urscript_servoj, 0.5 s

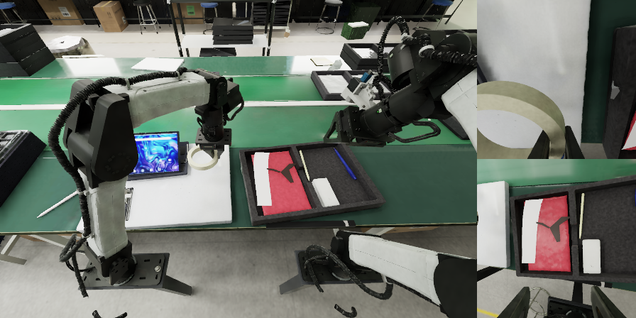R joints -8 66 78 -82 -16 -5, 226 -262 263, 37 24 -90, 6 -97 -23, 59. L joints -37 118 102 -76 0 -35, 310 50 113, -3 2 -100, -2 -100 -2, 14. Camera -85 -16 588, 62 -1 -78, -2 -100 0
servoj([-0.1314, 1.1490, 1.3645, -1.4255, -0.2864, -0.0917]) # right
rq_move(95) # right
servoj([-0.6391, 2.0579, 1.7739, -1.3255, -0.0012, -0.6164]) # left
rq_move(216) # left

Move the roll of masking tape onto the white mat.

rq_move(91) # right
servoj([-0.6633, 2.1046, 1.7466, -1.2042, 0.0030, -0.6674]) # left
rq_move(255) # left
